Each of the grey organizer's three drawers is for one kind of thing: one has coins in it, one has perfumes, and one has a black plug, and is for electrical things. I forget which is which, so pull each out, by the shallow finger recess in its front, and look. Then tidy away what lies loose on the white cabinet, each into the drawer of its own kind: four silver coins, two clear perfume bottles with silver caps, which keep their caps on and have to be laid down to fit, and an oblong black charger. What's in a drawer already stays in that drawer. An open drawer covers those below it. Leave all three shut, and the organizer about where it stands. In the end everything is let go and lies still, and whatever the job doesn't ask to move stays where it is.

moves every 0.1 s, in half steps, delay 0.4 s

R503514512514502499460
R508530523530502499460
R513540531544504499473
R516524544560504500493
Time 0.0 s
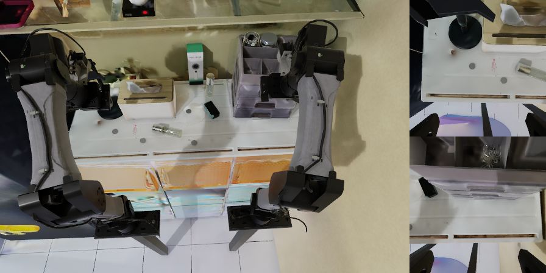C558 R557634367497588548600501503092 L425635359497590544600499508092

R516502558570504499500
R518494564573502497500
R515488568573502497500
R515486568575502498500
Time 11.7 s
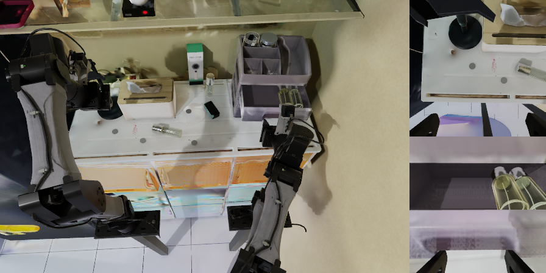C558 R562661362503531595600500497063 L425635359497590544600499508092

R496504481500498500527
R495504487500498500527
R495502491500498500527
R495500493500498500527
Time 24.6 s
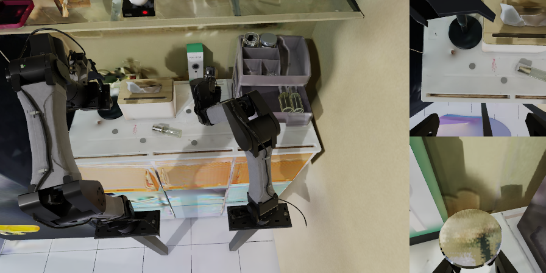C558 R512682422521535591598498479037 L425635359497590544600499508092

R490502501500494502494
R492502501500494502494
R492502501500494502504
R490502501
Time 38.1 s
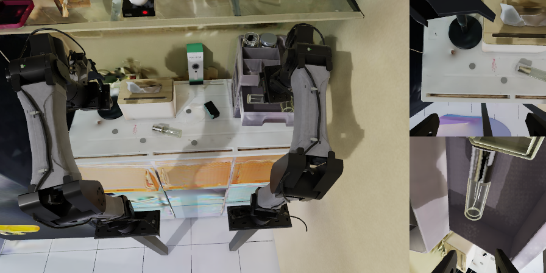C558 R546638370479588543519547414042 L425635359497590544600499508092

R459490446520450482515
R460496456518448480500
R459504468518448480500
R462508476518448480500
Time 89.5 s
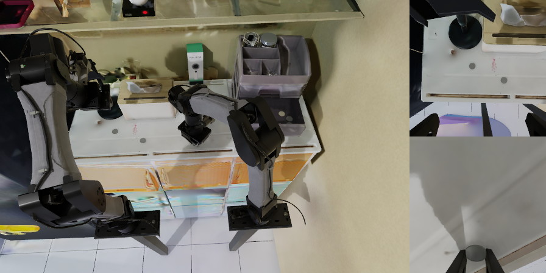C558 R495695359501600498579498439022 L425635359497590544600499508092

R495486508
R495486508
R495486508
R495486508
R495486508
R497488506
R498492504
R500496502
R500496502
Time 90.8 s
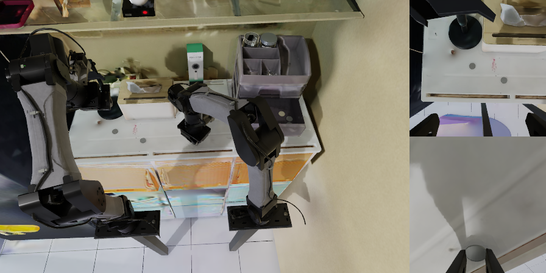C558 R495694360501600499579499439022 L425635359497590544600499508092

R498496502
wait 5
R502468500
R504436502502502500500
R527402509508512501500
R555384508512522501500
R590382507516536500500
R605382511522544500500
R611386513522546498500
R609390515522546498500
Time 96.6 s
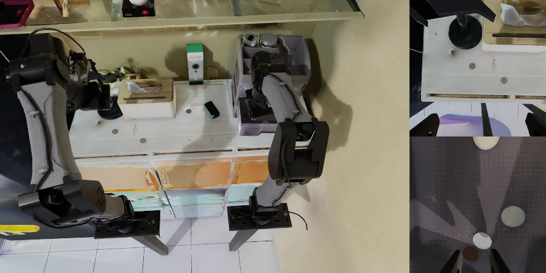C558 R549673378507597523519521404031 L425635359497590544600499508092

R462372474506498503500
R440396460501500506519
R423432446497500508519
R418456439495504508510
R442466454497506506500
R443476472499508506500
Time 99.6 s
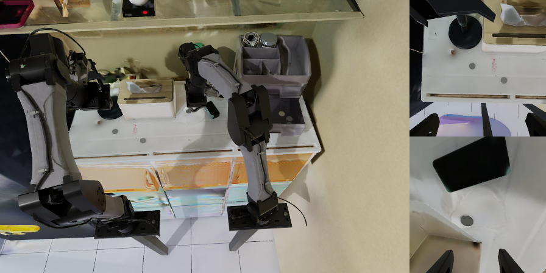C558 R492680394484598509512511401049 L425635359497590544600499508092

R492512499481500508500
R492512495481500508500
R490510499483500508500
R492510497481500508500
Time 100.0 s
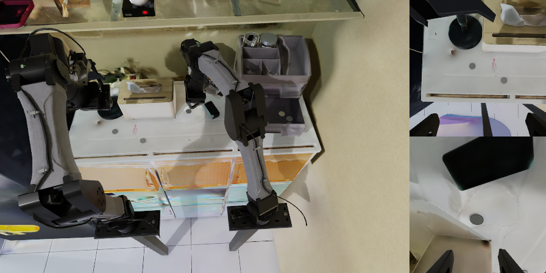C558 R491680398480598506510508401049 L425635359497590544600499508092

R495510491483500506500
R495508485485500505500
R498506480486498503500
R496506481488498503500
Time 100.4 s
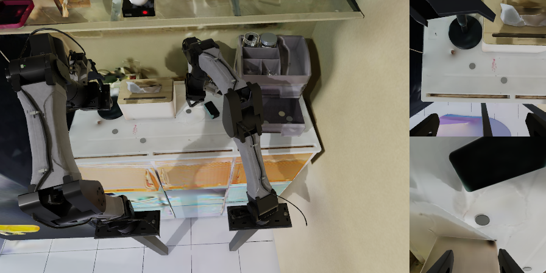C558 R490681400477597503509505401049 L425635359497590544600499508092

R496506483490498503500
R495508485490500503500
R495508485490500503500
R495508485490500503500
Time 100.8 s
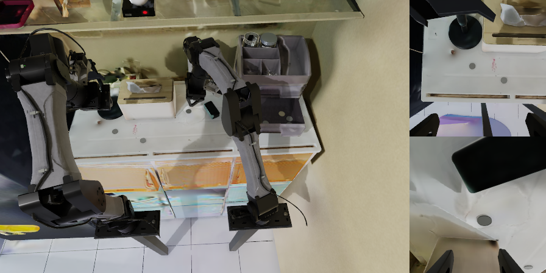C558 R491681400476597501509504400049 L425635359497590544600499508092

R495506485490500503500
R495508485490500503500
R495508485490500503500
R495508485490500503500
R495508485490500503500
R495506485490500503500
R495508487490500503500
R497506490492500501500
R499504494494500501500
R498502496
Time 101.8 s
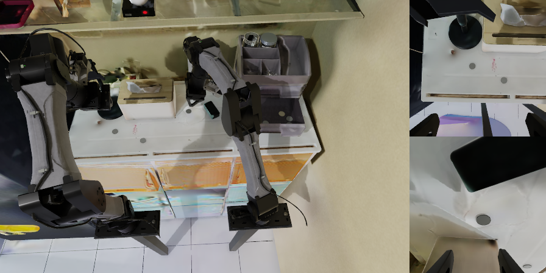C558 R490681400476597500509503400049 L425635359497590544600499508092

hold
hold
R494516495
R488532495
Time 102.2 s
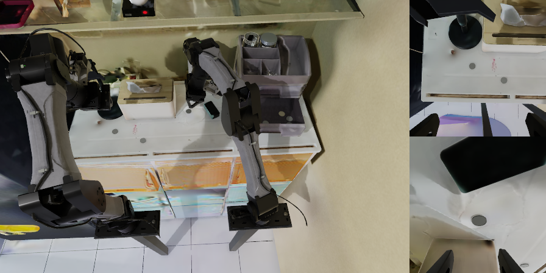C558 R490682399476597498509500400049 L425635359497590544600499508092

R487548493
R482558496
R480554502
R477546508506502505500
R477532508506502505500
R477528506506500505500
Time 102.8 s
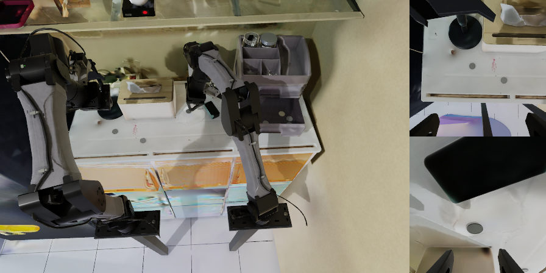C558 R491688397477597494509496400049 L425635359497590544600499508092

R478526504506500505500
R480526498
R480520498
R480520496
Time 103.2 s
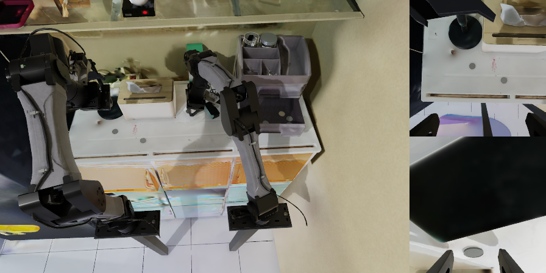C558 R490694398476597496509498400049 L425635359497590544600499508092

R483520494500500502495
R483520494500500502495
R483520494500500500492
R484520496502500500492
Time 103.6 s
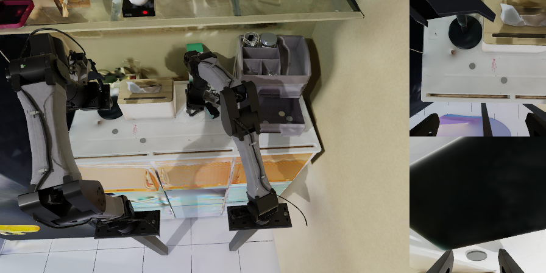C558 R490695398476597496509498400049 L425635359497590544600499508092

R484520496502500500492
R486520497502500500492
R486520499502500498492
R488520499502500498492
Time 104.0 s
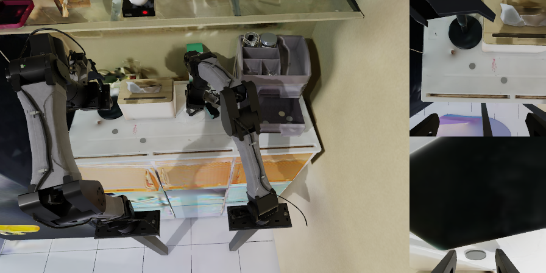C558 R489695398475597495509498400039 L425635359497590544600499508092

R488520499502500498492
R488520499502500496492
R490520501502500496492
R490520501504500496492
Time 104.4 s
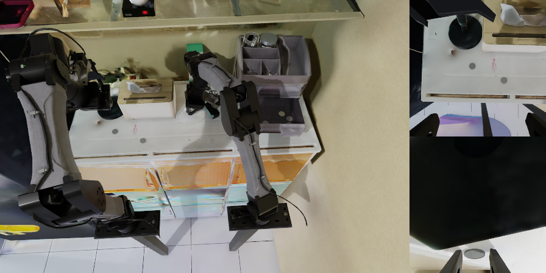C558 R489695398473596495509497400028 L425635359497590544600499508092

R490520501504500496492
R490522501502500496492
R490522499502500496493
R490522499502500496494
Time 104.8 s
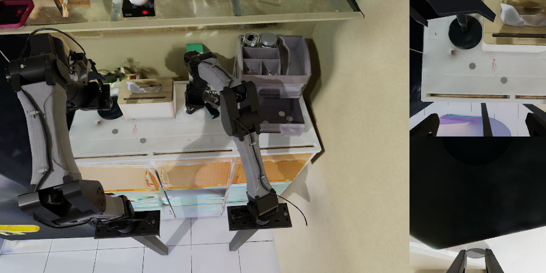C558 R489694398473596495509498400019 L425635359497590544600499508092

R490524499502500496495
R490524499502500496495
R492524499
R492524499503500494500
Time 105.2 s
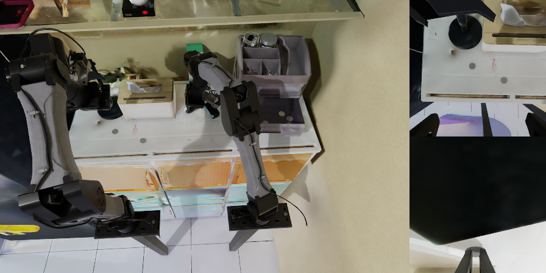C558 R489694398473596495509498400006 L425635359497590544600499508092

R492524499503500494500
R492524499503500494500
R492506501503500494500
R492490501503500494500
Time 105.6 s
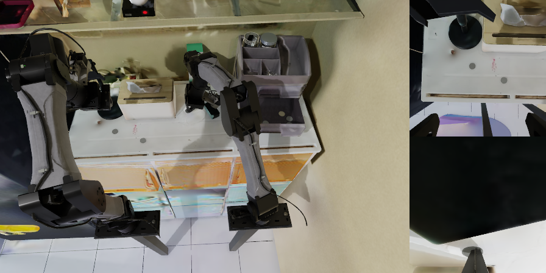C558 R488694398472596495509498400000 L425635359497590544600499508092

R492490501
R494492501
R498494498
R502496498
R500494498
R500494496
R500494496
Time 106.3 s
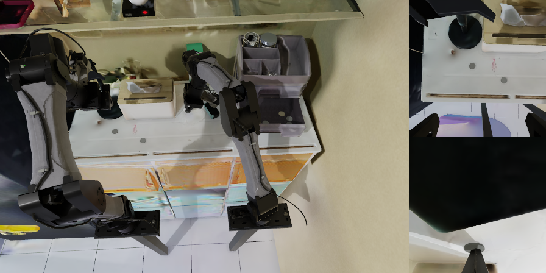C558 R487694398472596496510499400000 L425635359497590544600499508092

R500496496
R500496496
R500494496
R500494496
R500496496
R500494496
R500496496500502496540
R500494496500502496540
R500496496500502496524
R500496496
R500496496
R500496496
R496498500501500488500
R492502501502496482500
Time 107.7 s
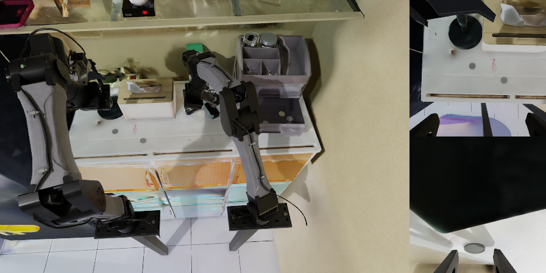C558 R487694398473596497509499400039 L425635359497590544600499508092

R492508501502496484500
R500516496499498488500
R509518493497500492500
R511520495497502494500
R511526495497502494500
R508526497496502496500
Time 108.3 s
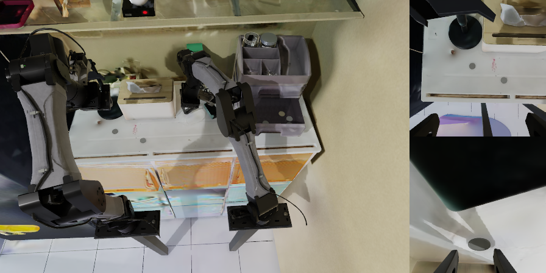C558 R485694399477597498511501401039 L425635359497590544600499508092

R508524497
R508524497
R508524497
R508524497
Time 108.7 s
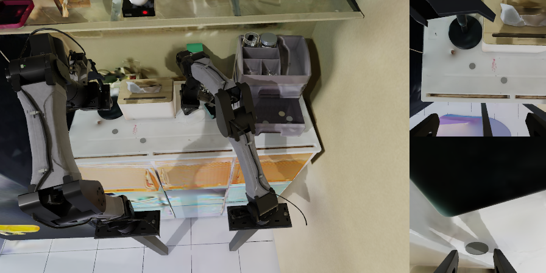C558 R485695399478598498511500401039 L425635359497590544600499508092

R508524497
R508524497
R508524497
R508524497
R508524497
R508524497
R508524497
R508524497
R508524497
R508524497
R508524497
R510528497
R512532497
R512532497496502496495
R512532497496500496495
R510532497496500496492
R510532499497500494492
R510532501499500494492
R512532505499500494492
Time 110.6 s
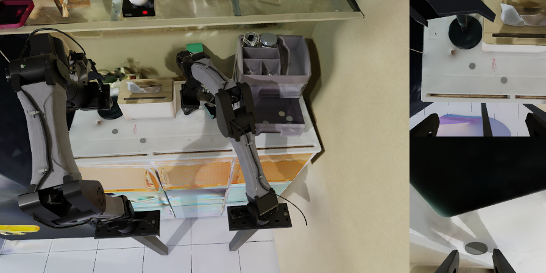C558 R485695398478598498511500401035 L425635359497590544600499508092

R511532507501500494492
R511530507501500494492
R511532509501502494492
R511532509501502494495
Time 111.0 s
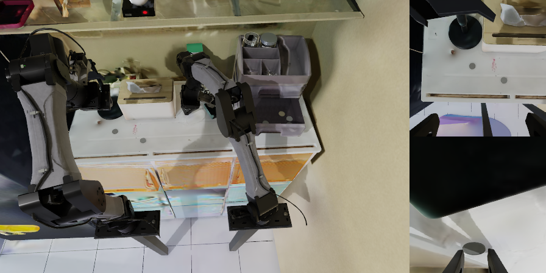C558 R485695397478597496511498401024 L425635359497590544600499508092

R511532509501500494495
R509510509501500494506
R507488511501500494500
R505488513503502494500
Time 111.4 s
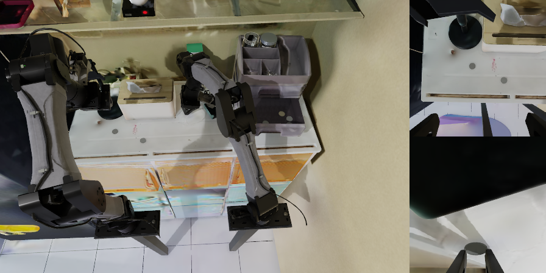C558 R485695397478597496511498401022 L425635359497590544600499508092

R507490507
R510496497
R508496497
R508496497
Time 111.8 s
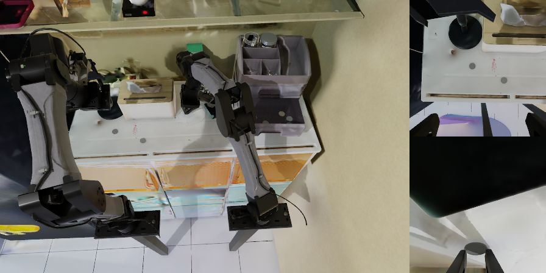C558 R485694399478598497511500401022 L425635359497590544600499508092

R506496497
R506496497
R506496497
R506496497
R506496497
R506496497
R506496499
R504494498
R502494500
R500494502
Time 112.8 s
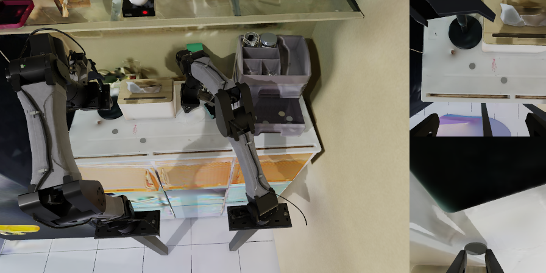C558 R486694399480598497510499401022 L425635359497590544600499508092

R500494504
R500494504
R499464510504500502500
R500436518508500503500
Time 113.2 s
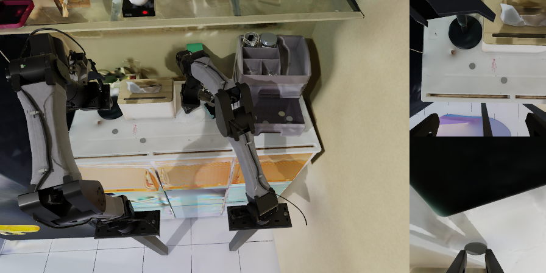C558 R486694398481598496510498401022 L425635359497590544600499508092

R519420490517498496500
R543428454520498486500
R556440423518496482500
R541418436531494489500
R527416449537494496500
R517440474532496499500
